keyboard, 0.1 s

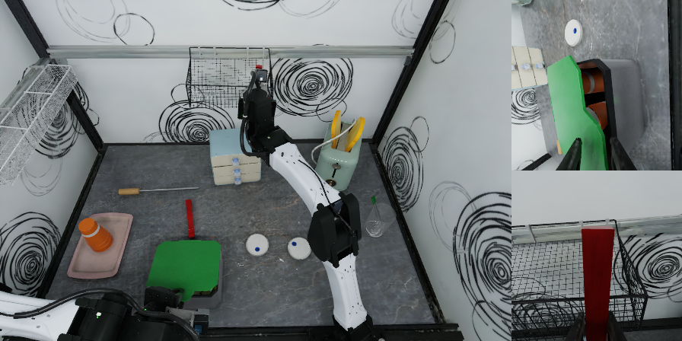R 7 527 724, -1 9 100, 100 10 0, 18. L -172 726 208, 31 73 61, -10 66 -74, 27. Camera 895, 1 77 63, 100 -1 0

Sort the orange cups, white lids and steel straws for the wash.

R> x18 L> f6 s1 i1 j1 x1
